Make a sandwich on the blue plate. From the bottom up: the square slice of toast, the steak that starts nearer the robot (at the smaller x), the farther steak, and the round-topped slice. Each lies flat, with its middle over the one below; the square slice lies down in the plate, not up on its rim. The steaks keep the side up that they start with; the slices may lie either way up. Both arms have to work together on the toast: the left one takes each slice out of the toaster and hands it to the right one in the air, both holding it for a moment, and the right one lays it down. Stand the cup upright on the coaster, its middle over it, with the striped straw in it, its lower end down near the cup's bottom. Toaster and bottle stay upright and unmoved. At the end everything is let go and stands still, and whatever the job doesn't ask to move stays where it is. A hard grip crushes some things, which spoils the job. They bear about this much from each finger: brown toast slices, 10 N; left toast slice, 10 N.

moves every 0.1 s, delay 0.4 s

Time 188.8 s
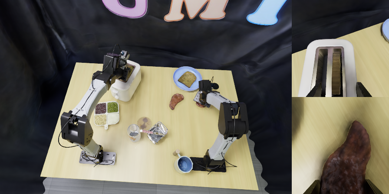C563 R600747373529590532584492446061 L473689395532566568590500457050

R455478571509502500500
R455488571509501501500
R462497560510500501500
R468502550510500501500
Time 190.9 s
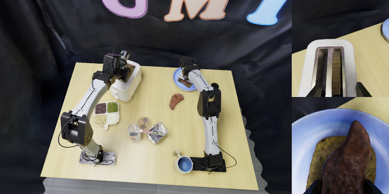C563 R578743415529587540583497445061 L473689395532566568590500457050

R499497502
R499497502
R500497502
R500497502
R499497502
R500497502
R500498501
R500498501
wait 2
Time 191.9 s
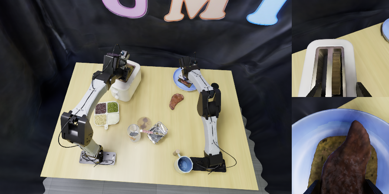C563 R578743416529587541583498445061 L473689395532566568590500457050

hold
hold
R501500500500500500518
R501500500500500500518
R500484500500500500511
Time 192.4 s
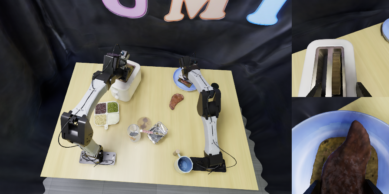C563 R578742416529586541583498445061 L473689395532566568590500457050

R499469501
R497458501
R496457500
R489467484
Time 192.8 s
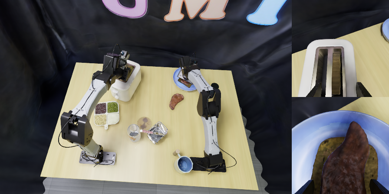C563 R578742416529586541583498445078 L473689395532566568590500457050

R483475472
R473481447499499500500
R467473433503498501500
R464474423504499501500
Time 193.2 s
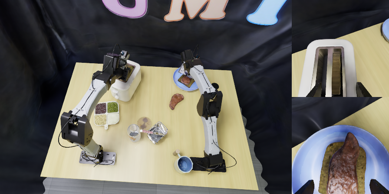C563 R577728416529586542583498445078 L473689395532566568590500457050

R464482419504500501500
R470499425
R476511431501502500500
R487520450501503500500
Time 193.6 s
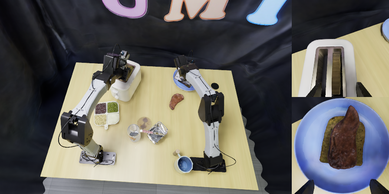C563 R566726400528587540586496448078 L473689395532566568590500457050

R495524466502504501500
R503527481502504501500
R508530487501504500500
R509519491501503499500
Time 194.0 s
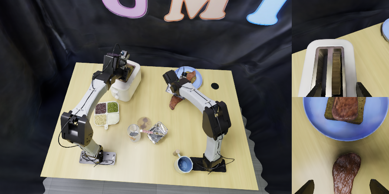C563 R552727377527587542588496452078 L473689395532566568590500457050

R508511491
R508507492
R507506493
R507506492
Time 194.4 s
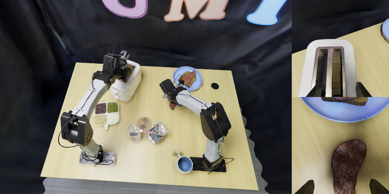C563 R550736373526586545587500450078 L473689395532566568590500457050

R506506492
R505504494
R502500497
R501499498
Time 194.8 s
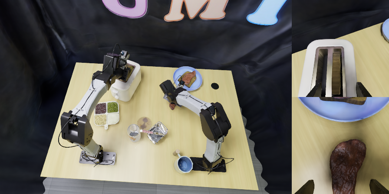C563 R551736372527585545586499450078 L473689395532566568590500457050

R500498500
R500497500
R500497500
R499497500
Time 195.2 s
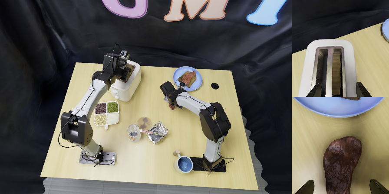C563 R552738371528586543586497449078 L473689395532566568590500457050

R499497501
R499496501
R499496501
R500497501
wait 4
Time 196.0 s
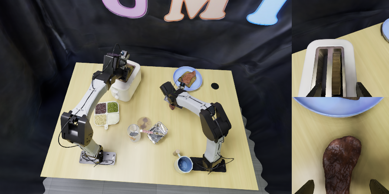C563 R552738370528586543586497449078 L473689395532566568590500457050

R498509500 L500507504500499500495
R496517499 L500513509500498500495
R497524497 L500521511499497500495
R499530495497500498500 L500528509497497500495
R502534495496500498500 L500531506497497500495
R503537494495500497500 L501533504496498500495
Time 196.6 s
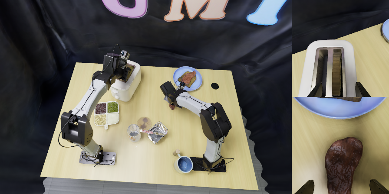C563 R551738371527585545586500449078 L473689396532565569590500457046

R504530493495500497500 L501534503496498501495
R503523493495500497500 L501534502496499501495
R503518494495500497500 L499527499497499501500
R502517495496500498500 L499520497497499501500
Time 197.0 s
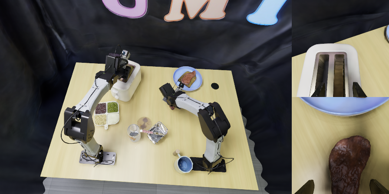C563 R550742372526584547586502449078 L474694401532563571591500459039

R502517496496500498500 L499513496497499501500
R502517495496500498500 L499511497
R502514496496500498500 L499511497
R501508497 L499511497
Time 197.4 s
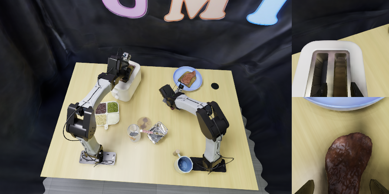C563 R550744371526585547586501449078 L474700402531564570592500460034

R500503499 L499510496
L499508497
L500504498
hold
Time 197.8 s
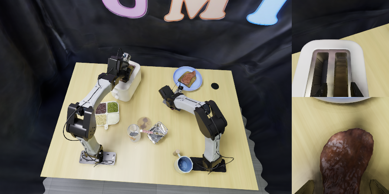C563 R551748370528585544586498449078 L474701402530565570592500461034

hold
hold
R500501499500500500494 L500500500500500500495
R500501500500500500494 L501500500500500500495
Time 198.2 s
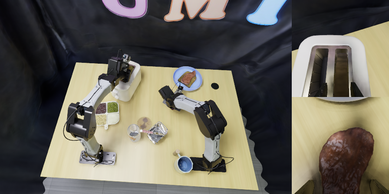C563 R551748370528585544586498449078 L474703402529566569592500461034

R500501499500500500488 L501499500500500500495
R500500499500500500488 L501499500500500500495
R500501499499500500488 L501499500500501500495
R500501499499500500488 L501499500500501499495
R500500500500500500488 L501499500500501499495
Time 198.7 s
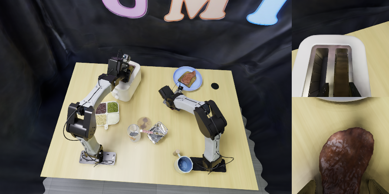C563 R551748370528586544586498449071 L474703402529566569592500461029

R500500500500500500488 L501499500500500500495
R500500500500500500488 L500500500500500500495
R500500500500500500488 L500499500500500500495
R500487500500500500488 L500499500500500500495
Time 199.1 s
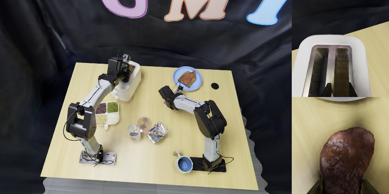C563 R551748370528586544586499449054 L474703402529566569592500461021

R500475500500500500494 L500499500500500500495
R501459506501500501494 L500499500500500500495
R500443514504500503494
R504428533508500505504 L500485500
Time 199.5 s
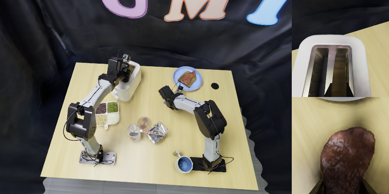C563 R551748370528586543586498449050 L474703402529566569592500461014

R511419550511500506500 L500470500
R523424566510500505500 L500453502
R531434572509499503500 L502441506505500499500
R534455578507497502500 L501435503507500498500
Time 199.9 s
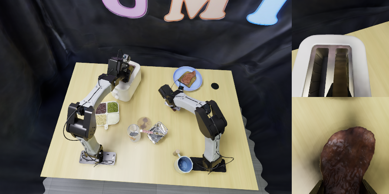C563 R553741368531588535586490450050 L473703401529567568592500461011

R537478576503495499500 L499436498506500498500
R535496568501494499500 L495444487505500498500
R533503563502493499500 L492445481506501498500
R524507546502494500500 L493457484506501498500
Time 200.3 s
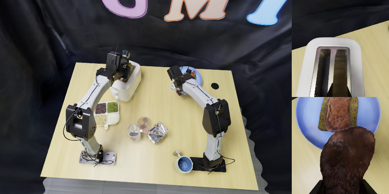C563 R561723387528587541584498446050 L473693400528570566592500462011

R516510534503495500500 L497460491509501497500
R507516520503496500500 L499467496508501497500
R502519514505497500500 L499473497507501498500
R502518507504498500500 L499475498507501498500
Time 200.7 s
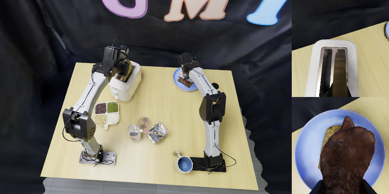C563 R574726408528587540585497447050 L472684396527572564592499462011

R504520500 L499475498507501498500
R504507502 L500476498506501498500
R504498503 L499481499505501499500
R504496502 L499490500
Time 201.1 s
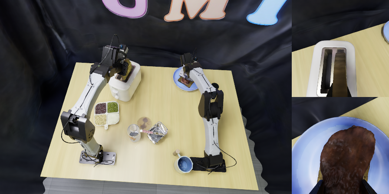C563 R576735414526587542586498450050 L472681395528570565592499462011

R504496502
R504496502 L499502502
R504496502 L499503502
R504496502 L499503502
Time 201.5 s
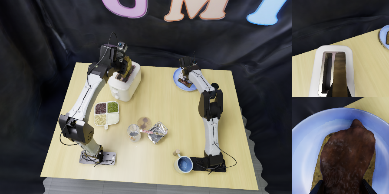C563 R576739414526587542587498450050 L472674394530566569592499461011

R504495501 L499503502
R504495501 L500503501
R503495501 L500503501
R503495500 L500503501
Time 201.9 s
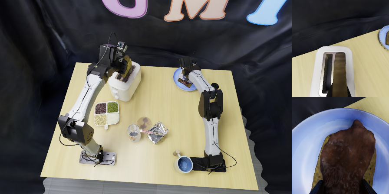C563 R576739414526587543587498451050 L472674394530566569592500460011

R502495500 L500503501
R502496500 L500503501
R500496500 L500503501
R499496500 L500503501
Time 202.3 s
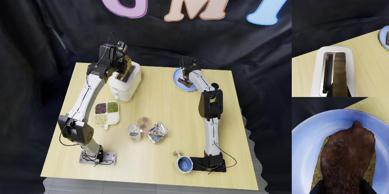C563 R576739414526586543587498451050 L472674395530566569592500460011

R498496501 L500503501
R498497501 L500502501
R499496501 L500503501
R499497501 L500502501
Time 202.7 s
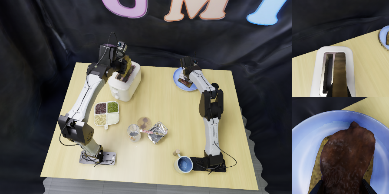C563 R577739414526586543587498451050 L472674395530566569592500460011

R498497501 L500502500
R499497501
R499497501
R499497501
R499497501500499500518 L510502502496501494500
R499497501500499500518 L520504504493502489500
R498481502501500500511 L537508506488503480500
R498464503 L550512506484505474500
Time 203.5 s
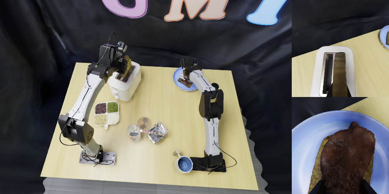C563 R577739414526586543587498451050 L472674395530566569592500460011

R497452506504500502500 L560513505480505469500
R497449507506499504500 L568512503478507467500
R498453498507498512500 L572510501477507465500
R500456490509497520500 L571509500477507464500
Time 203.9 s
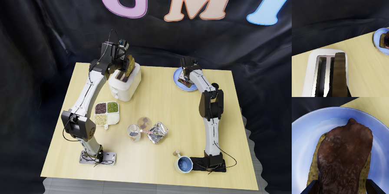C563 R577738413527588540587496451067 L477676398538566565591488459011

R502461479511495531500 L571507500477507464500
R502469472511493538500 L570507499476508465500
R497479466509490543500 L570508498475509465500
R492485464508489545500 L569509497473509466500
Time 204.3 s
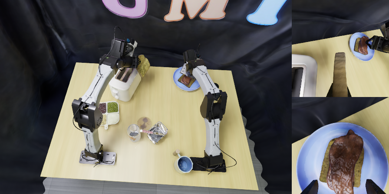C563 R577720413518586547587508452067 L498682403564561548577450461011

R487488462508487547500 L567510495471510467500
R485486461508486548500 L566511495470510468500
R484483459508486549500 L563512494469510469500
R484481458508485549500 L560513494468510471500
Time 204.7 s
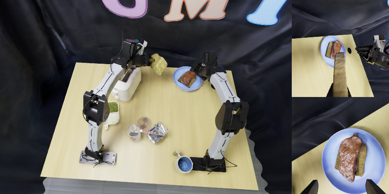C563 R582707405486575565578549461067 L518685407585541534551421467011

R484482457505485547500 L549514493469510477500
R485485458503484546500 L539513494472509482500
R484487459499485541500 L524508494479506489500
R484491460494486536500 L513502494485503495500
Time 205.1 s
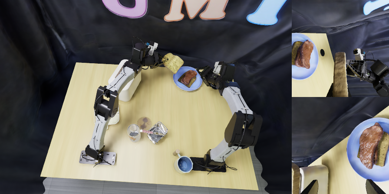C563 R583699396456550575555581479067 L536686410596516522521405476011

R479496473490488528500 L508498493490502498500
R477499486489491521500 L507496494495502498500
R473505503489494513500 L507496494497502499500
R468511514490496508500 L507496494
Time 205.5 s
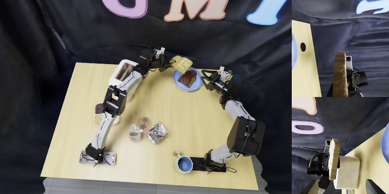C563 R581689387435512575521598503067 L547691410599502514503400496011

R477513515492498505500 L506498494
R491512515494501503500 L505500495
R499510511496502502500 L503501497
R500509510497502501500
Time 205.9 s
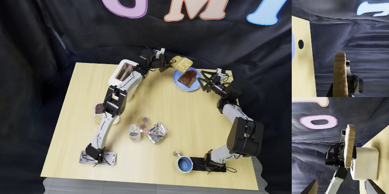C563 R574684382427500569503600502067 L547690409599502513501400502011

R499509509497501501500
R499509509
R499508507
R499505504
